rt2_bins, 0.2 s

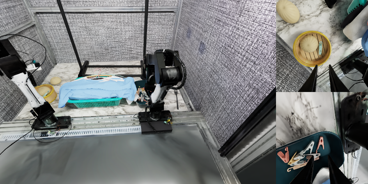R 136 -292 84, -14 0 -99, -95 29 13, 35. L 207 449 157, 12 -25 -96, -56 -82 14, 26. Camera -496 -160 669, 75 -6 -66, -8 -100 0

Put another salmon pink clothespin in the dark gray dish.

0 127 128 121 128 128 128 156 128 128 128 128 128 128 182
